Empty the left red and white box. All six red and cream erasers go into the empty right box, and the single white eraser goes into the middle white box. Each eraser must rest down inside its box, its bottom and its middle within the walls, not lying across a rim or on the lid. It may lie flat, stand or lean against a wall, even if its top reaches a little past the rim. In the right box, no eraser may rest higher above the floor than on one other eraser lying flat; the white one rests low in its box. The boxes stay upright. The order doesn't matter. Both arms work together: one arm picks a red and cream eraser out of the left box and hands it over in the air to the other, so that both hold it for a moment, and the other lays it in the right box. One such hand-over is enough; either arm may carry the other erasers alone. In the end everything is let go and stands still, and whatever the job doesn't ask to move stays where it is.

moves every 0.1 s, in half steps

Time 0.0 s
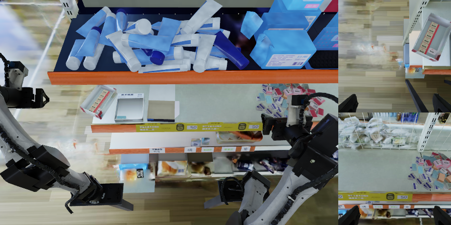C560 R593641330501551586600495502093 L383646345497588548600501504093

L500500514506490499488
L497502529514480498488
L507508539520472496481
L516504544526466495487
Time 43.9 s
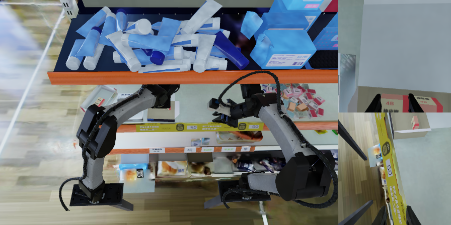C560 R550680348440578517517491598027 L490697376492588547600508503034

L483534494490502503490
L485528494490502501490
L487524494492502501490
L489520493492502501490
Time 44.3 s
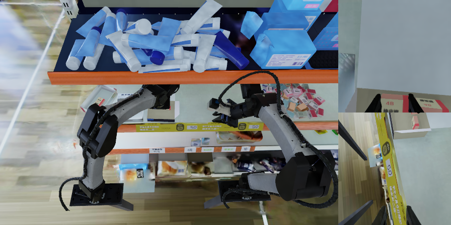C560 R550680348440578517517491598027 L489699376491588546600509503034

L489520493492502501490
L489520493494502501490
L489518493494502501490
L489516495
L496506499
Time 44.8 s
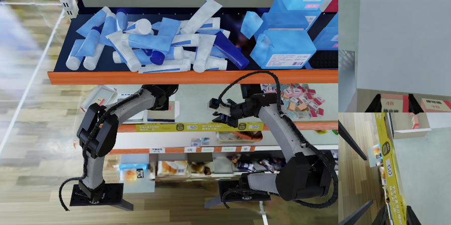C560 R550680348440578517517491598027 L488701375490590543600510503034

hold
hold
hold
hold
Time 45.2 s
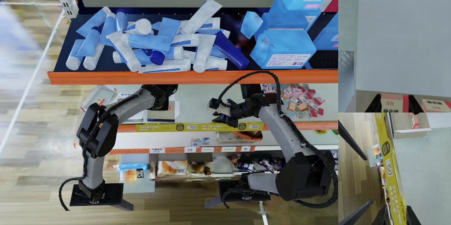C560 R550680348440578517517491598027 L488701375491590543600509502034

hold
L500496500500500500514
L498496498498500500509
L497488492498498502507
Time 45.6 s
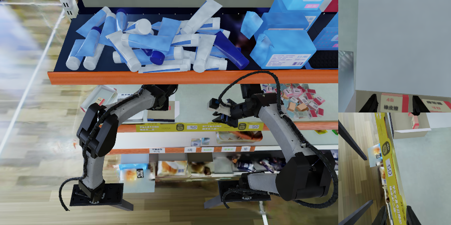C560 R550680348440578517517491598027 L488701375491590543600509502044

L496480486497498504500
L503460490502500504500
L509438495510500501500
L519418508524504495500
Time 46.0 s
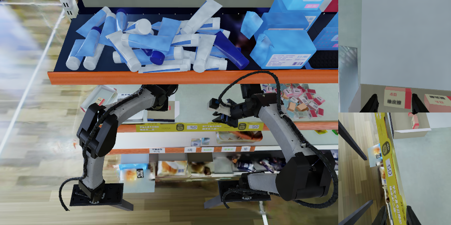C560 R550680348440578517517491598027 L487700373489590541599511501043

L528400515535506492500
L523388521545510486500
L513390525549514486500
L487406524545516490500
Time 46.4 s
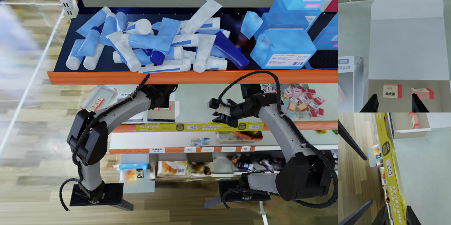C560 R550680348440578517517491598027 L489688375497583556600506497043

L469416528544516495500
L447428529538518495500
L427436531534516498500
L447446527526514497500
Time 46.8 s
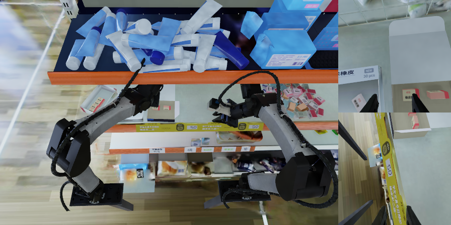C560 R550680348440578517517491598027 L479682377501575567599506491043

L454452522522516495506
L452460520518518496506
L447468513514518496500
L435466516512516497500
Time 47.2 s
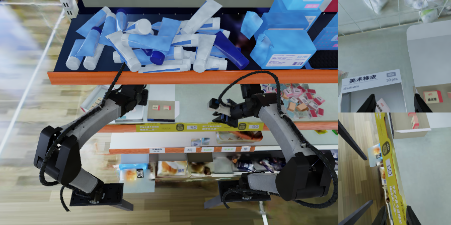C560 R550680348440578517517491598027 L468681379504572569599507487049

L439468516512516497500
L437472516510516497500
L433478516508514499500
L433478516508514499500
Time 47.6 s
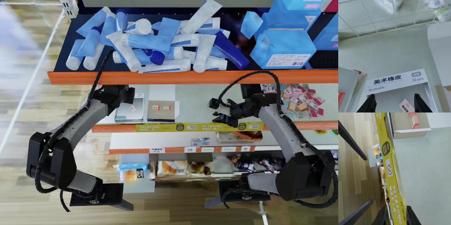C560 R550680348440578517517491598027 L454680381506572569598507484049

L433480516506514499500
L433486512502514502500
L433492510498514502500
L434500508494514503500
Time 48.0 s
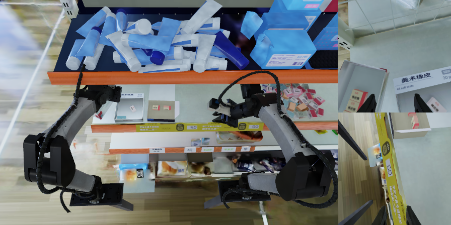C560 R550680348440578517517491598027 L440682382506574567598508483049

L436508508488514501500
L437514510484514502500
L449512510486514502500
L455518508482514502500
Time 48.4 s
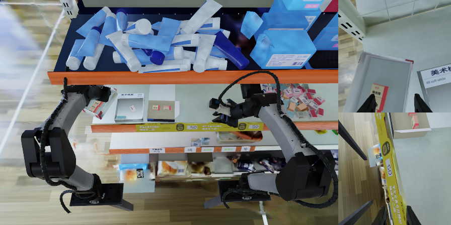C560 R550680348440578517517491598027 L427686383505580559598508480049

L461522507480514500500
L471518510484512500500
L478520505482512500500
L488520503484512500500
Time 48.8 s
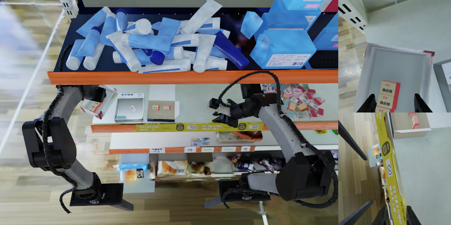C560 R550680348440578517517491598027 L421691383506587550597507475049

L491516505484512500500
L493514505488508499500
L497510504490508499500
L499506508494506499500
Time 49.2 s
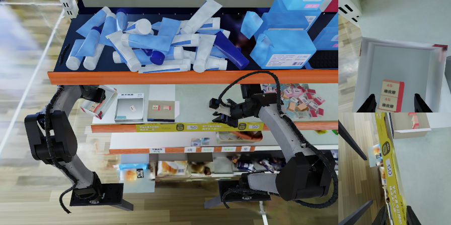C560 R550680348440578517517491598027 L419695383507590542596506471049

L499504510494506499500
L497506512494504499500
L496506513494504499500
L497504512
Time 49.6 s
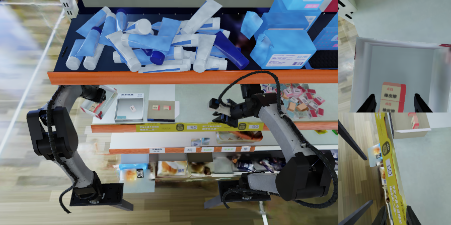C560 R550680348440578517517491598027 L419698383508592538595505469049

L497498510
L499492508
L499490510
L499490510
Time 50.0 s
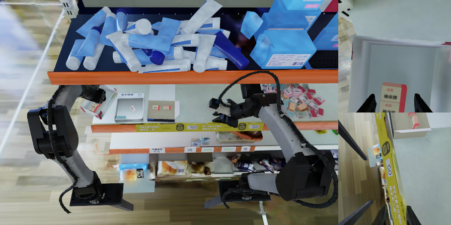C560 R550680348440578517517491598027 L419699383508593537595505469049

L499490510
L501490510
L503496506
hold
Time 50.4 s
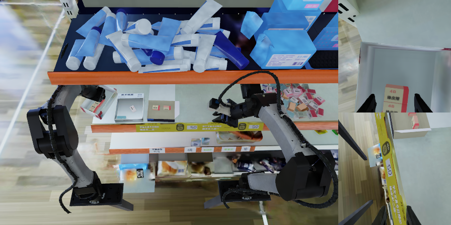C560 R550680348440578517517491598027 L418697385508592538595505469049

hold
hold
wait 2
L502502500498502498500
L504504500498506498500
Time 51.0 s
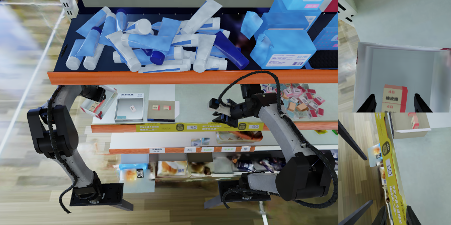C560 R550680348440578517517491598027 L419698384509592537595504468049

L502506504
L499504506502504500500
L497504508
L497506510506500501500
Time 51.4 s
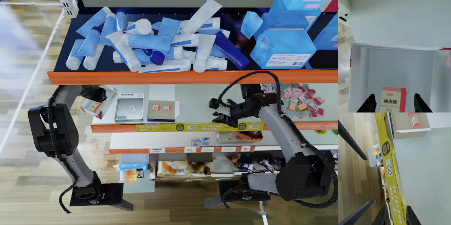C560 R550680348440578517517491598027 L419699385510593536594503466049

L497512508506500501500
L497518506
L498524500
L499524494498500500500
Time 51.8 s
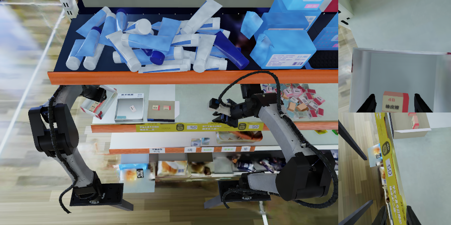C560 R550680348440578517517491598027 L419700386510592538594504466049

L499524490496500499500
L499520490
L499518490
L499514492
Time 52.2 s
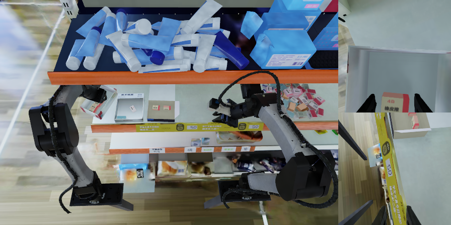C560 R550680348440578517517491598027 L419701385510592538594503466049

L499512492
L499512494
L499512494
L499510494
L500506496
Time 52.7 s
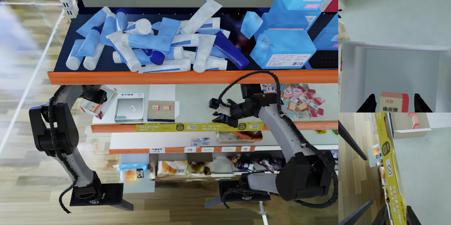C560 R550680348440578517517491598027 L419703384511592537594503466049

hold
hold
hold
hold
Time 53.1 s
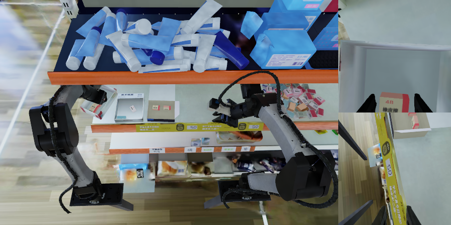C560 R550680348440578517517491598027 L419703385511592537594503466049

hold
L500500500500500500463
L500500500500500500463
L500500500500500500478
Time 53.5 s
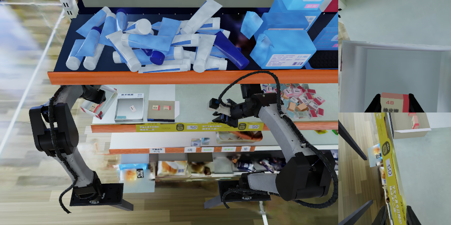C560 R550680348440578517517491598027 L419703385511592537594503466035

L500500500500500500478
L500500500500500500478
L502490502
L503482506502500500490
L508458513512498499490
L511434523520494500490
L516406532536488498490
L521382538550484496490
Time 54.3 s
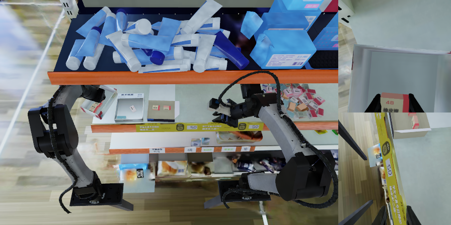C560 R550680348440578517517491598027 L419698386510590543595504469035

L536378528554482495490
L547388518551480492490
L561408505543478491490
L568422496539474489490
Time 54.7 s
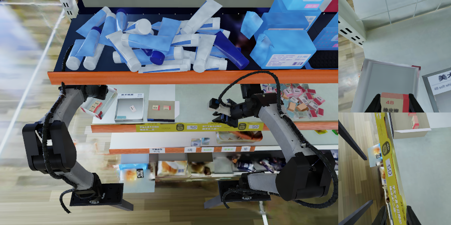C560 R550680348440578517517491598027 L428686386509579561597506477035

L546438500529478490490
L548446498525478491490
L554450495523476489490
L555458489519478492490
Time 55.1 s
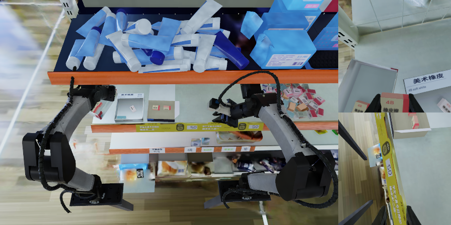C560 R550680348440578517517491598027 L438683383509574567599504483035

L567454488519482490490
L563454490519480490490
L567458488519480488490
L572466483513482488490
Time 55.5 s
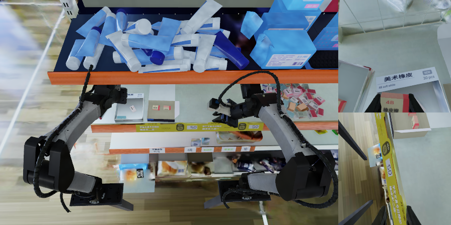C560 R550680348440578517517491598027 L451681380510572569599500487035

L570468481509482489490
L570472479505482491490
L570476477501482494490
L572478477497484494490
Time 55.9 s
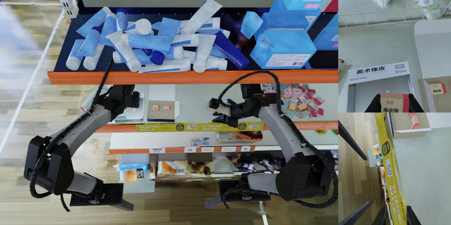C560 R550680348440578517517491598027 L464681374510573568599496489035

L568480482496484497490
L568490482492482499490
L570496479488482499490
L556496483488484501490
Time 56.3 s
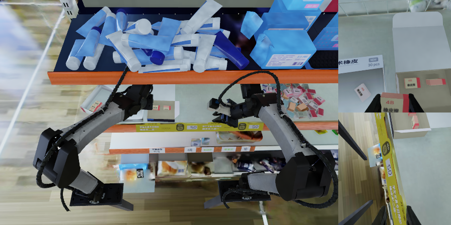C560 R550680348440578517517491598027 L478682371510577563599495491035

L551504486486484504490
L549512486485482506490
L543530489481484508490
L535542488477484509490
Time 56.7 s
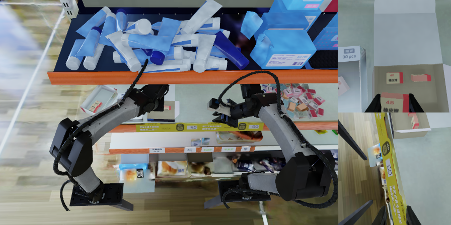C560 R550680348440578517517491598027 L487687369506584554600497495035

L511548491475484511490
L501544492477486511490
L499530490483490508490
L497522492485492506490
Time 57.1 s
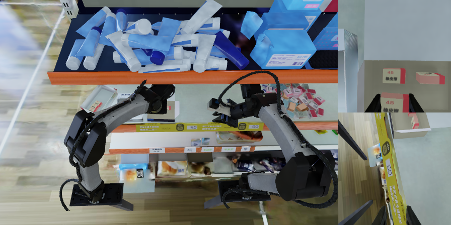C560 R550680348440578517517491598027 L488696367498590543600502500035

L498514498489492505490
L498512502491492505490
L496510502493492505490
L494506503495492505490
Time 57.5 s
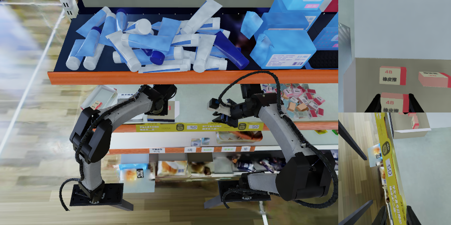C560 R550680348440578517517491598027 L488700366496593537600504501035

L495504507497494504490
L495502509496494502490
L499500512500494502490
L502496514502494502490
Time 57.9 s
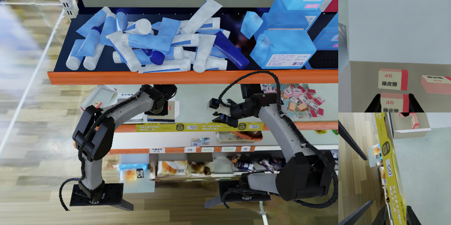C560 R550680348440578517517491598027 L488702367495594535600505502035

L503492512504494501490
L501490512504494501490
L501488510504496501490
L499488510
L499488508
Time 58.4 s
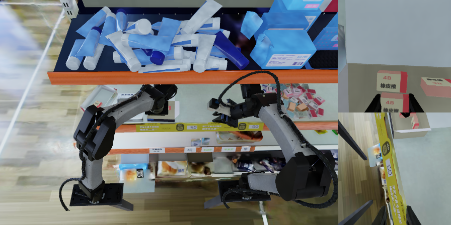C560 R550680348440578517517491598027 L488703367495594535600505502035

L499488508
L499490506
L497494504
L494498501
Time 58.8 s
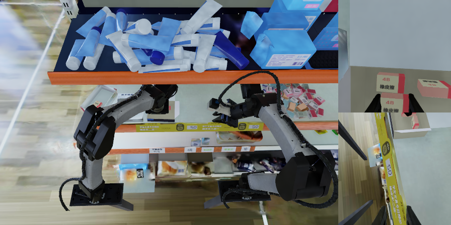C560 R550680348440578517517491598027 L489701369495593536600504503035

L496500500
hold
hold
hold
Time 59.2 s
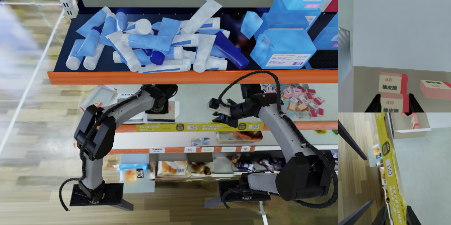C560 R550680348440578517517491598027 L488701369493593536600506504035

hold
hold
L502498498500500498514
L500498498498500500508
L502488498502500500506
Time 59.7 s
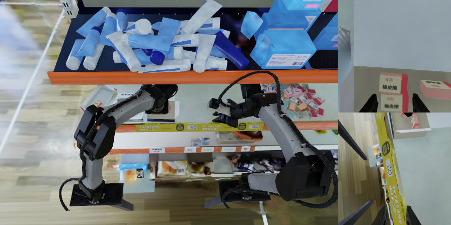C560 R550680348440578517517491598027 L488701369493593536600506504043

L502480500504500500500
L506462503514502498500
L513440508524504495500
L520414512535508490500
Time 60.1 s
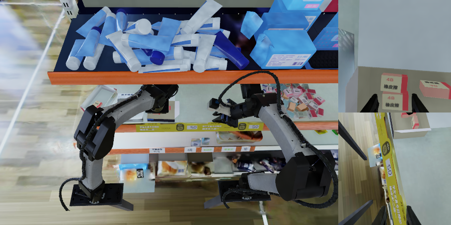C560 R550680348440578517517491598027 L489699369493591540600506504042

L524394513544512484500
L510392513546516484500
L496402513547520488500
L471422514541522493500
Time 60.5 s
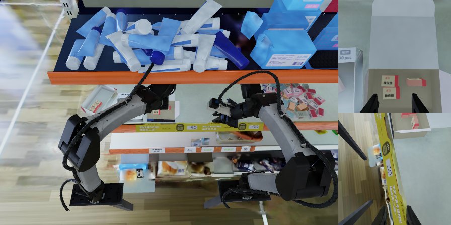C560 R550680348440578517517491598027 L489685370502582557600499498042

L454434516538524495500
L434446520532524498500
L424454521528524497500
L446464517522522497500
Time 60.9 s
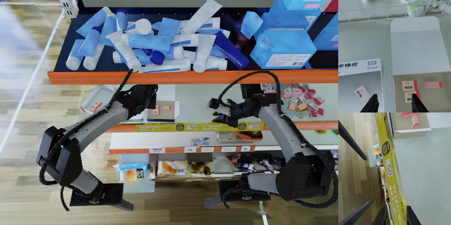C560 R550680348440578517517491598027 L477679372506574567600500491042

L451474512516524498506
L449480512514524498506
L441488509512522501500
L433486510512518501500
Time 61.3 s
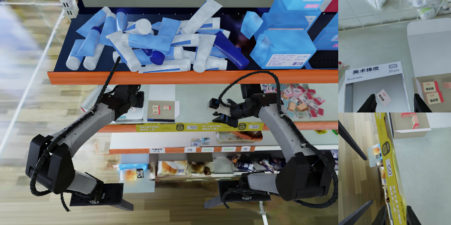C560 R550680348440578517517491598027 L465679374508573568599501486048

L437484510510520501500
L435486510510518503500
L431490511508518503500
L433496508507516505500
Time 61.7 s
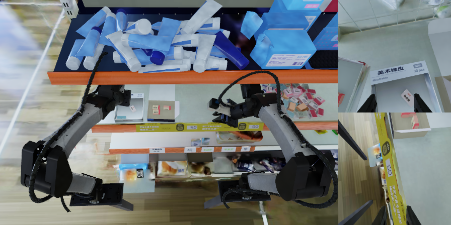C560 R550680348440578517517491598027 L451679376508573568599504484048

L433496508505516505500
L434500504501516506500
L434506502497518504500
L437512500493518505500
